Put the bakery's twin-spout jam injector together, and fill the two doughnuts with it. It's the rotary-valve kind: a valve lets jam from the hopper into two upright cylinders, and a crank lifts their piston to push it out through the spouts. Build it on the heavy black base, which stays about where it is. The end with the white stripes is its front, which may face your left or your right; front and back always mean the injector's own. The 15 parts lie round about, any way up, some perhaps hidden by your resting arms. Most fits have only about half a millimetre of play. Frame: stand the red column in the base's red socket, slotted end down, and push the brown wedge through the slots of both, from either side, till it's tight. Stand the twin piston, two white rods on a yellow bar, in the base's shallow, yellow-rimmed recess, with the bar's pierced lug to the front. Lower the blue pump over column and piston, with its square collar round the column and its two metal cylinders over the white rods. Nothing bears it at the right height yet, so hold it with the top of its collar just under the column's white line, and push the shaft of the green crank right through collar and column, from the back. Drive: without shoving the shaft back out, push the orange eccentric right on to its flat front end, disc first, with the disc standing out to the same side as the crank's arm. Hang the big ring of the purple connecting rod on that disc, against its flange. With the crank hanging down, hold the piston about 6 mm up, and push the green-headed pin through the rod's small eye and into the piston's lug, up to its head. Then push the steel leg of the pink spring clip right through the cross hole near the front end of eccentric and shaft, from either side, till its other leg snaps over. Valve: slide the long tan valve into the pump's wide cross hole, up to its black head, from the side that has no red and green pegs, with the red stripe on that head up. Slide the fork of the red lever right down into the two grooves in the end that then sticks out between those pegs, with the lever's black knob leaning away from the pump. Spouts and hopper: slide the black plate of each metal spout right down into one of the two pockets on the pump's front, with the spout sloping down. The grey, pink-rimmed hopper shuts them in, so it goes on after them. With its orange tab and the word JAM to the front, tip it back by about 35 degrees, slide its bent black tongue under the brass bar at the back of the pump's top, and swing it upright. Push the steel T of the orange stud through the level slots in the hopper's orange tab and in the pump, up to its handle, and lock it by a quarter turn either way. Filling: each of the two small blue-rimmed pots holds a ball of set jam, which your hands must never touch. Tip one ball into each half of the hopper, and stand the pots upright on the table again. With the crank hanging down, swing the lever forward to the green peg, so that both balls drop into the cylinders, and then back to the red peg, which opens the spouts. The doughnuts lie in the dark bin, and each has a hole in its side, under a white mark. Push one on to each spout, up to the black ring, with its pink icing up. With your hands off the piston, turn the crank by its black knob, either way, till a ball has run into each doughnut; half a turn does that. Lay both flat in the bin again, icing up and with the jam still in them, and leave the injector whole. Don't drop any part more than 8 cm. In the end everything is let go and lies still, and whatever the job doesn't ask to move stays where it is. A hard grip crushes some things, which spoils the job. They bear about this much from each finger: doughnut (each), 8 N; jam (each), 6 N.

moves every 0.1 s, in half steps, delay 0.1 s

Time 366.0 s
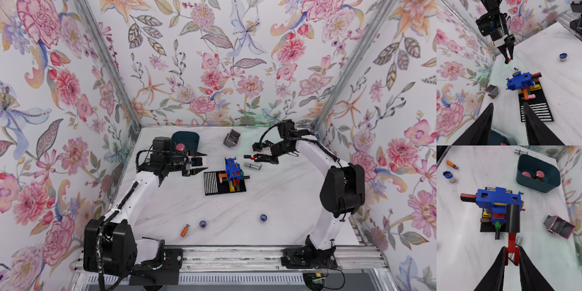C551 R543679377430570509490477597021 L490660361588535531506558418049

R451444452512472526490 L552466498532532496500
R446438446513468527490 L553468497534534495500
R448438444513468527490 L552468493535534493500
R454444447511472524490 L550470492531532494500
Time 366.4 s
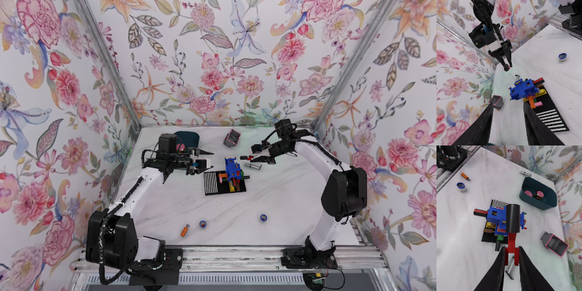C551 R537673371422563503480469593021 L497657360592531522495568427049

R458444449511474524490 L548472491530530493500
R466448453510478523490 L544472492530528493500
R470452457509480521490 L544476492527528492500
R474458459506482518490 L540476492525526493500
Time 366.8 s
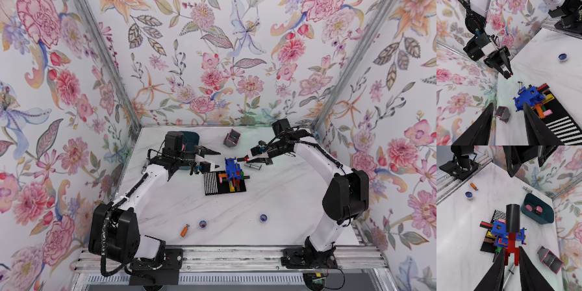C551 R532667367417556499473462588021 L504655359595527514488576436049

R480466467504486515490 L529480495518520494500
R486474475501490512490 L525482493518518494500
R491478479500492510490 L525484493515516493500
R494478482499494508490 L530484493515518493500
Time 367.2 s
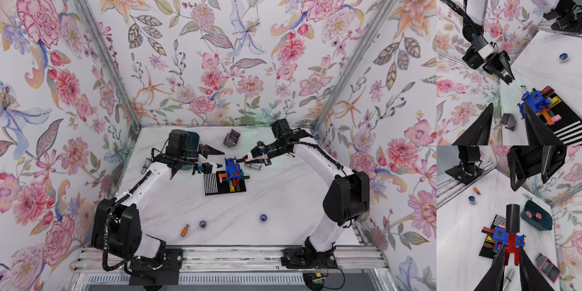C551 R530666365416554496470460587021 L506654359596525510485581443049

R492480483499496508490 L530484493515518493500
R493480485499496508490 L528482494516518495500
R493482488500496507490 L525484493515516493500
R496486491 L521486494511514494500
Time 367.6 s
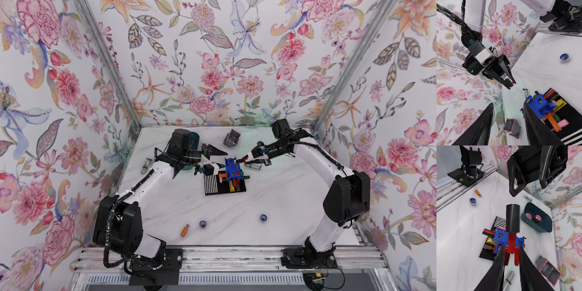C551 R529664363414551495470459586021 L509653358597523506483584448049

R498494494 L516490495508510497500
L513492497505508496500
L512492499505508496500
L512492499503508498500
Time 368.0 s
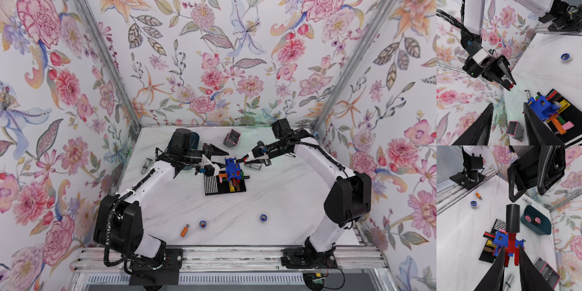C551 R529663363414550494470459586021 L510652358597523505483585450049

L512492499503508498500
L509494498503506498500
L505498496
hold
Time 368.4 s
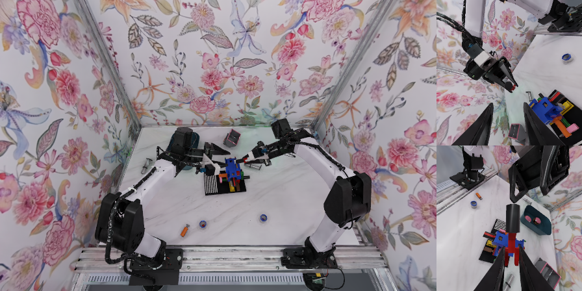C551 R529663363414550494470459586021 L511651357598522503482586452049

hold
hold
hold
L513504500
L527506499
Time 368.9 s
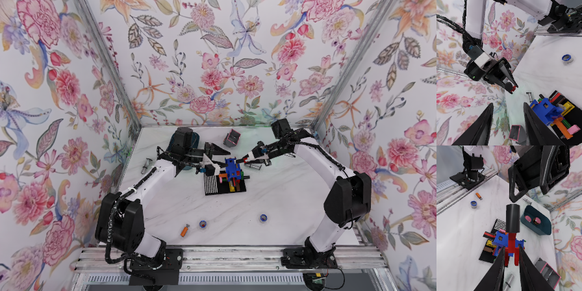C551 R529663363414550494470459586021 L512651357598521502482586453049

L538508501
L540512507497492502500
L527512512497490502500
L522512516497488502500
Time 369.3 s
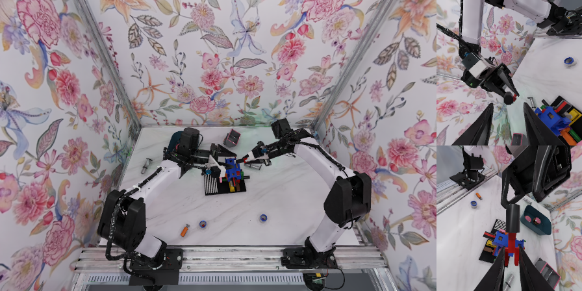C551 R529663363414550494470459586021 L519651355598520499481587455049

L518512517494488502500
L518516514494490502500
L518516511494490502500
L516516511495490504500
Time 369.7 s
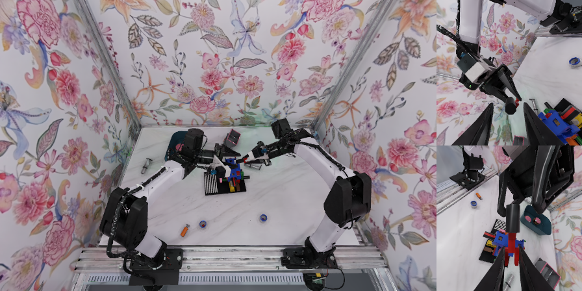C551 R529663363414550494470459586021 L522652356598520500482587455049

L516516511495492504500
L514516512494492502500
L511514514494492502500
L505510514496492501500
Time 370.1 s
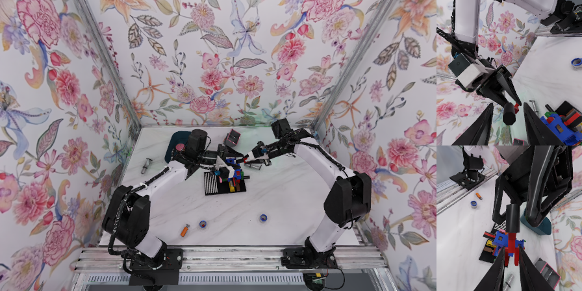C551 R529663363414550494470459586021 L525653356598521500482587454049

L501506512497492502500
L500506510497492502500
L499506508497492502500
L499506508497492502500
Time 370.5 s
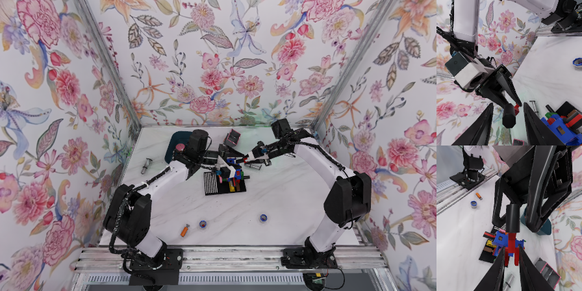C551 R529663363414550494470459586021 L525653357598521501482587454049

L498506507497494502500
L498504504
L498504501
hold
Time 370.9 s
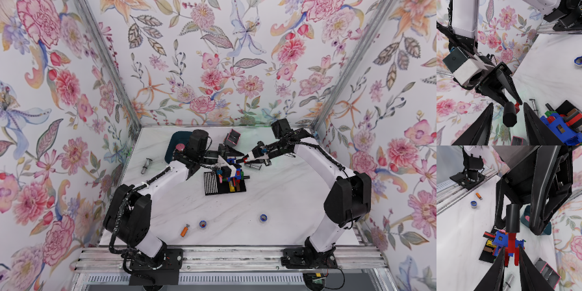C551 R529663363414550494470459586021 L525654358598521503483586453049

hold
hold
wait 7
L497500500500500500460
L496500501500500500460
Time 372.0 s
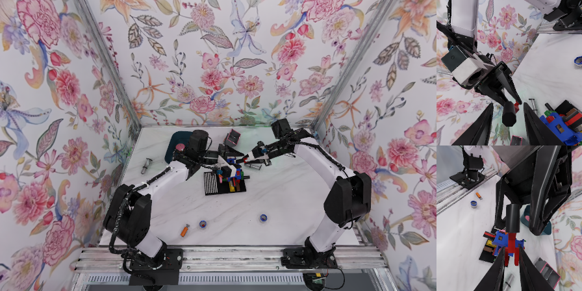C551 R529663363414550494470459586021 L525654358598522503483586452031

L496500501500500500470
L497498500500500500485
L499498498500500500486
L499498498500500500486
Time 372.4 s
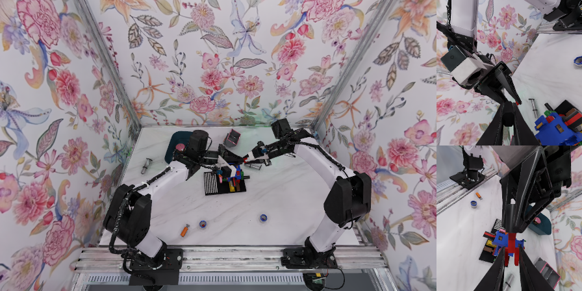C551 R529663363414550494470459586021 L525654358598522503483586452015

R501500502500502500514
R505502504500502500512
R512496503500502500511
R520492503
R531484501 L500496500
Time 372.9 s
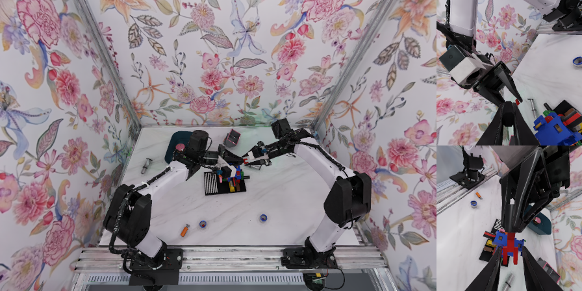C551 R530663363414551494470459586032 L525655357597522503482586451015

R537476502 L500496500
R528472501 L500496500
R522476499 L500496500
R516482495 L500496500
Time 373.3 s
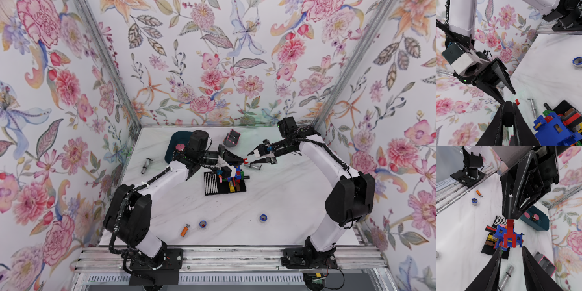C551 R535661363415552496471458586032 L525655357597522503482586451015

R518484497 L500496500
R517486499 L500496500
R514486499496496505500 L500496500
R513488500496496505500 L500496500
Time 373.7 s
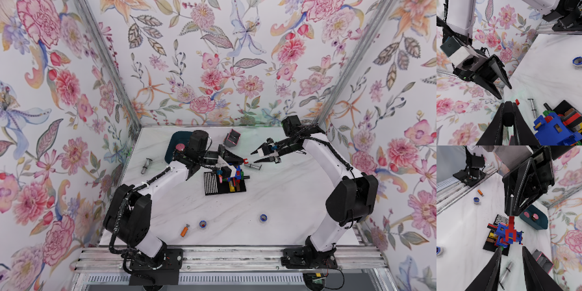C551 R539658363415552496470458585032 L525655357597522503482586451015

R510490500494496505500 L500496500
R504498502494498505500 L500496500
R500502503492498506500
R497504502492498506500
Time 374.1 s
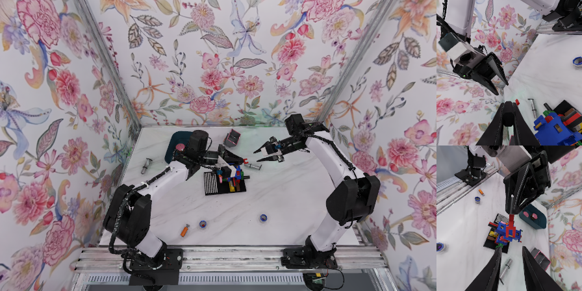C551 R540657363415553496469457585032 L525654357597522503482586452015

R497502502492498506500
R495502504492498506500
R496502505494498505500
R496502505495500506500
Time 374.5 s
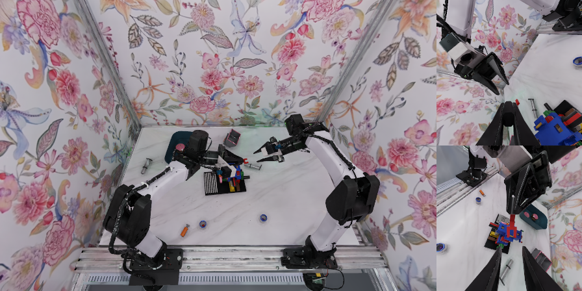C551 R540657363415552495469458586032 L525654357598522503482586452015

hold
hold
hold
hold
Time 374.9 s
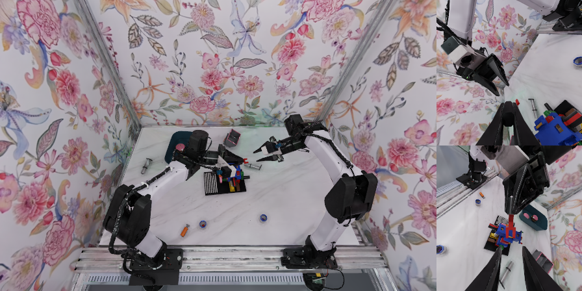C551 R540657363414550494470459586032 L525654357598522503482586452015

hold
hold
R504518525500502503500 L503492508490494503490
R510534550498504507500 L505482516479486506490
R510536553496504508500 L505482519478486507490
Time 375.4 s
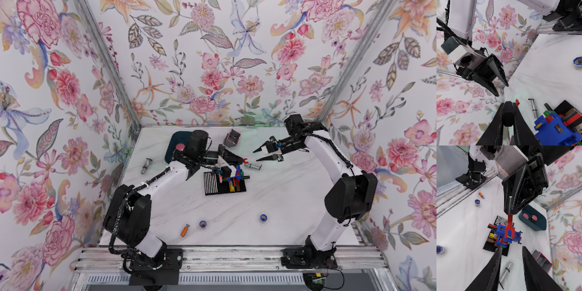C551 R541658365413548494472459587032 L525654358597522504483585450015

R510544563498506507500 L504478525473482508490
R507536565505506506500 L503484523468480511490
R505532569506506508500 L504492525464478512490
R501540574508508507500 L504494525463476514490
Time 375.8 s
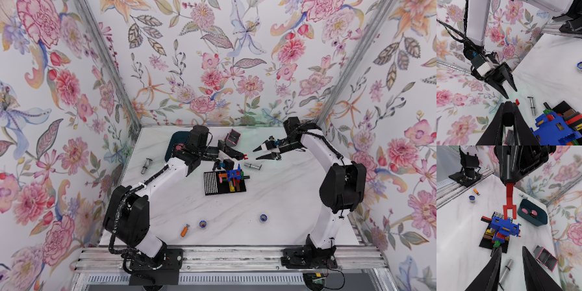C551 R543667375411546496476462589032 L525649361596525510485579441015

R494548575506510505500 L502502526460476513490
R489548571507510502500 L502506526460476513490
R479556564513506500500 L502510529460474513490
R470568556516502498500 L502516529458474514490
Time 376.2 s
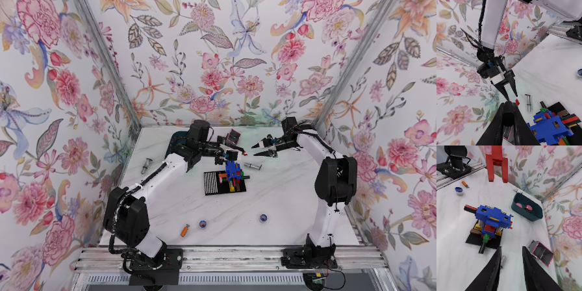C551 R542674385410544501481459589032 L524645364594530516490570429015

R466574548520500497500 L503522528461474515490
R465582537524494495500 L501522532457472516490
R467586530530490493500 L500522533452468516490
R480564523524494492500 L498522537451464518490
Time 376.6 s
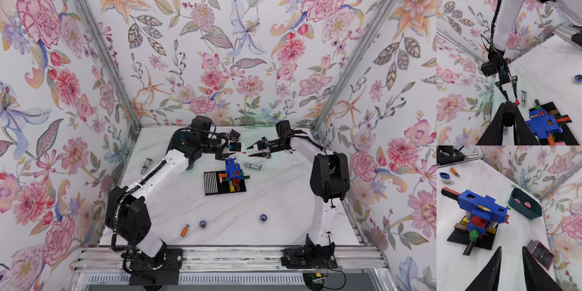C551 R538685389410543503479452585032 L524644367590537522496557418015

R489542518520496493500 L495528534449462516490
R495520514515498493500 L493534533448460517490
R497512512512500493500 L491540534448458517490
R499514508507500492500 L491540534451458518490
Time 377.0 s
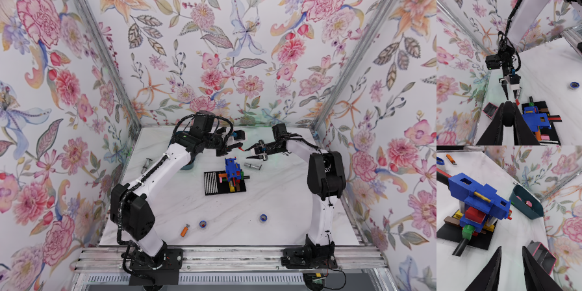C551 R537689391410543504478447582032 L523644372584547528508540409015

R498516507507500492500 L490544533451456518490
R498514504502500493500 L488546534453456518490
R497512502 L487548535453456518490
R498508501 L485554534455454517490
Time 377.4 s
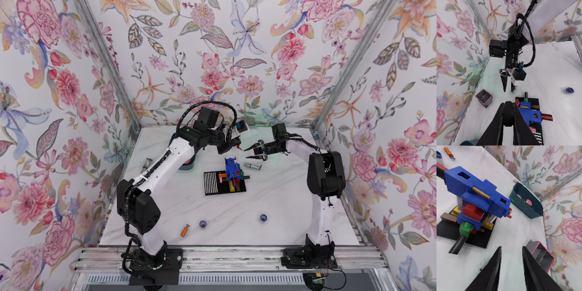C551 R536690391411545504476446581032 L522646376575557534525523406015

L484558532456454518490
L483562531457452520490
L484560532459452519490
L483566533462452519490
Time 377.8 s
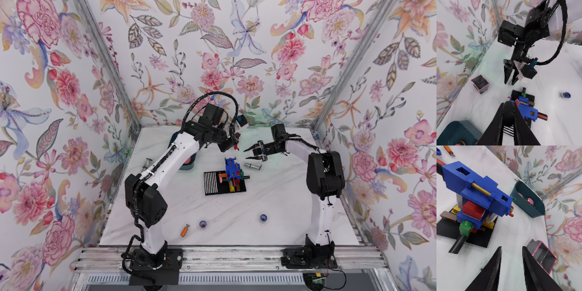C551 R536691391412546504476446581032 L520651380563568537543509410015

L480570533462450519490
L480574533465450519490
R501496502 L481574532466450521490
R500496503 L481574527470456520490
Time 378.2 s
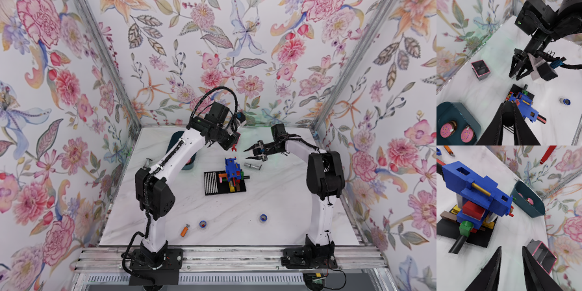C551 R536691391412546505476446581032 L518658385550577539562499422015

L483570523476460518490
L483566518481466517490
L488548511485476514490
L494540509490484510490
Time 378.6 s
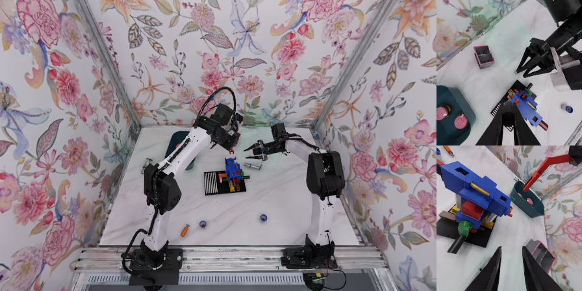C551 R536691392411546505476446581032 L516665388539584538574496433015

L496538505493490508490
L498540507493494508490
L499546506493496508490
L500546507496496508490
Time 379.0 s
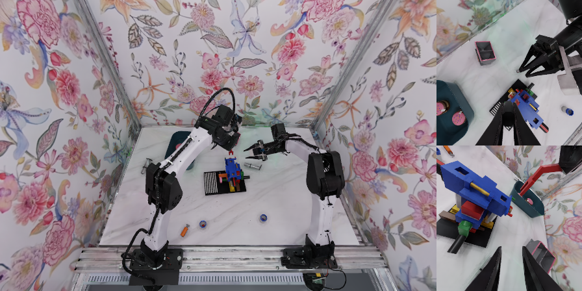C551 R536691392411546505476446581032 L516667388538584538576496435015

L500550507496496508490
L500544507498496507490
L503532508499496506490
L503522508
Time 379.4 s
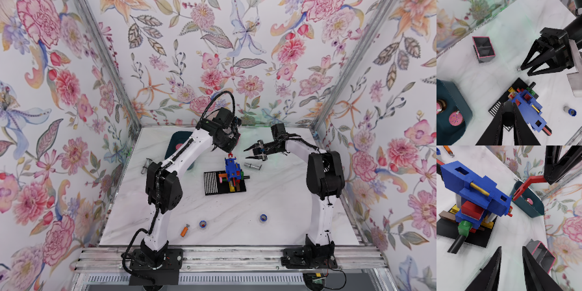C551 R536691392411546505476446581032 L515671388536586537576495436015

L503516508
L502516506
L504518505
L504518505
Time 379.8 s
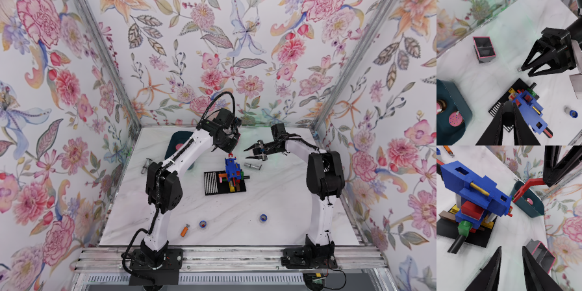C551 R536691392411546505476446581032 L515671388536586538577496436015

L502518503
L501516504
L500512503
L498506501
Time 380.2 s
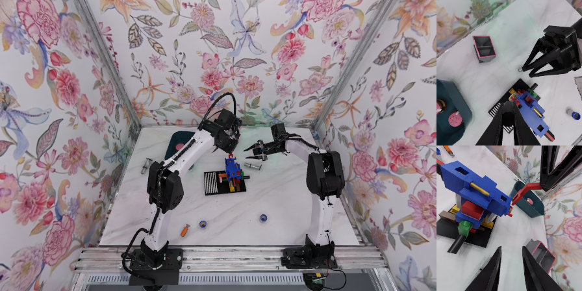C551 R536691392411546505476446581032 L516674388534586537577497437015

hold
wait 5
L498502501
L498508504
L498512504
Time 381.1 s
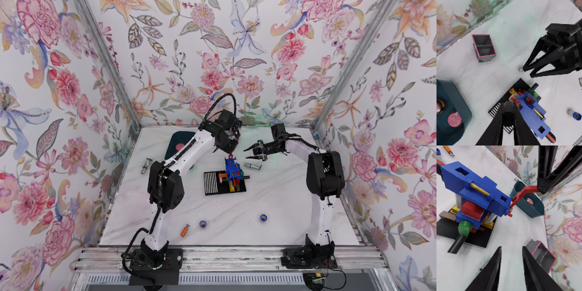C551 R536691392411546505476446581032 L516674389534586537577497437015

L497510502
L498506501
hold
hold
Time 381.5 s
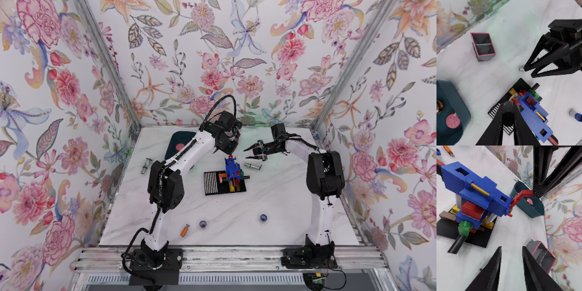C551 R536691392411546505476446581032 L516676389533587537577497437015

hold
hold
hold
L498496501
L498496501
